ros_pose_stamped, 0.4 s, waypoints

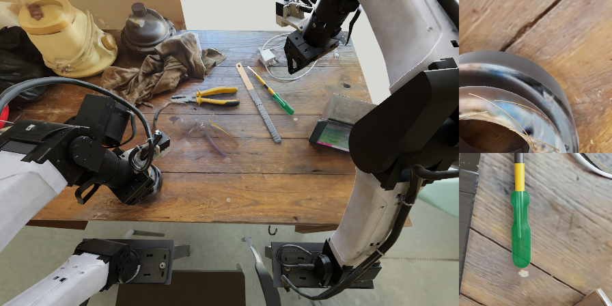R 443 -173 175, 18 4 -98, 57 -82 8, 50. L 177 198 79, 8 -4 -100, -66 -75 -2, 57. Camera 54 -14 559, 38 1 -92, 2 -100 -1
right_pose: {position: {x: 0.4427, y: -0.1726, z: 0.1753}, orientation: {x: 0.949, y: 0.302, z: 0.093, w: 0.010}}
right_gripper: {position: 0.0495}
left_pose: {position: {x: 0.1767, y: 0.1983, z: 0.0794}, orientation: {x: 0.935, y: -0.352, z: 0.043, w: 0.006}}
left_gripper: {position: 0.0573}

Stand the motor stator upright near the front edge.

right_pose: {position: {x: 0.4426, y: -0.1726, z: 0.1752}, orientation: {x: 0.949, y: 0.302, z: 0.094, w: 0.010}}
right_gripper: {position: 0.0500}
left_pose: {position: {x: 0.1776, y: 0.1954, z: 0.1740}, orientation: {x: 0.933, y: -0.357, z: 0.039, w: 0.014}}
left_gripper: {position: 0.0576}
